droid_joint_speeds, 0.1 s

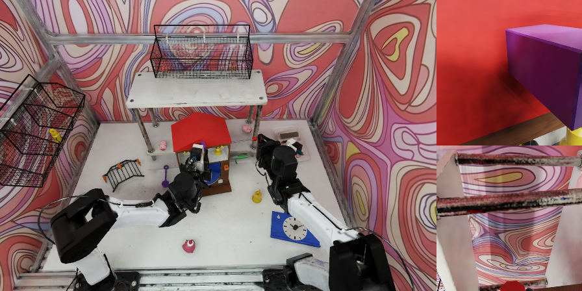R joints 16 70 38 23 4 90, 399 -211 263, 97 18 -13, -13 -3 -99, 14. L joints -55 100 48 55 -42 6, 360 -6 238, 98 -20 3, -20 -98 -6, 22. Camera -123 -58 873, 63 -1 -78, -2 -100 -1

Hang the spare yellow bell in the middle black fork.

[0.09, 0.00, 0.00, 0.00, 0.08, 0.01, 0.87, 0.00, 0.00, 0.00, 0.00, 0.00, 0.00, 0.86]
